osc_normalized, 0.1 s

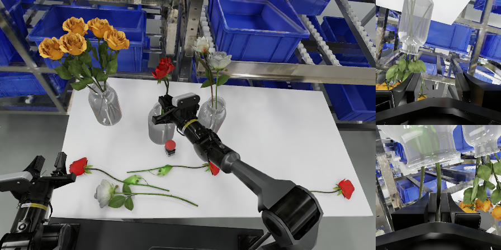R 407 34 245, 76 61 -22, -56 79 24, 5. L 189 325 210, 96 13 -24, -18 96 -22, 48. Camera -2 15 845, 48 -9 -88, 5 -99 13

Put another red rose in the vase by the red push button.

[0.000, 0.000, 0.000, 0.004, 0.003, -0.008, 0.21, 0.000, 0.000, 0.000, 0.000, 0.000, 0.000, -0.13]
